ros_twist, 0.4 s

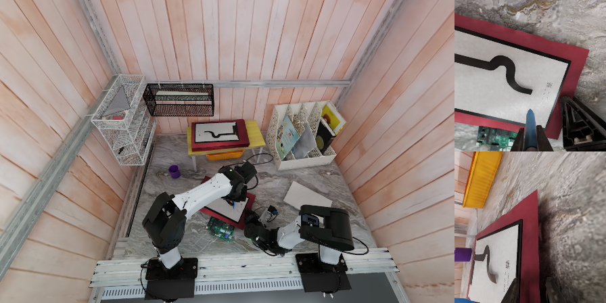R 219 -27 21, 86 23 -45, -27 -55 -79, 25. L 252 45 129, 21 -8 -97, -20 -98 4, 11. Camera -104 103 896, 62 -4 -78, -4 -100 2

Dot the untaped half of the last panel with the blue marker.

right_twist: {linear: {x: 0.000, y: 0.000, z: 0.000}, angular: {x: 0.00, y: 0.00, z: 0.00}}
right_gripper: {position: 0.025}
left_twist: {linear: {x: 0.057, y: 0.127, z: 0.061}, angular: {x: -0.03, y: -0.23, z: 0.04}}
left_gripper: {position: 0.003}
